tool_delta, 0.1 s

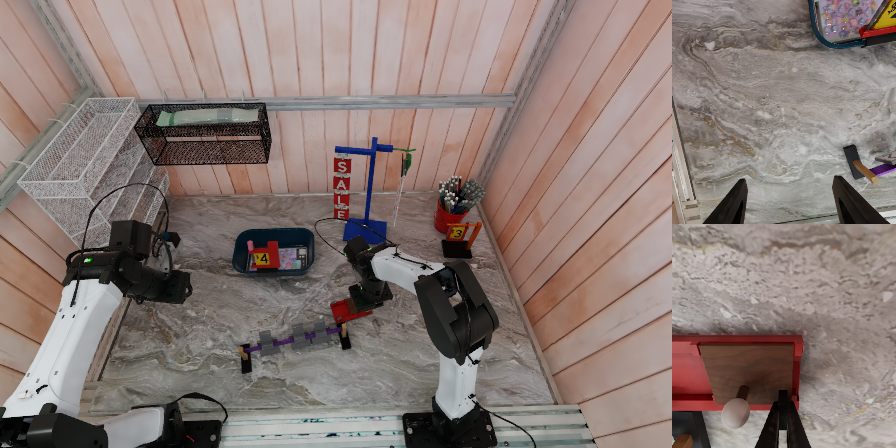R 87 865 415, -1 100 1, 95 1 31, 5. L -368 685 372, 4 93 36, 99 0 -11, 60. Camera 893, 0 77 64, 100 0 0

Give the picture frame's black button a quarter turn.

R499500501499499494495 L500500500500500500499
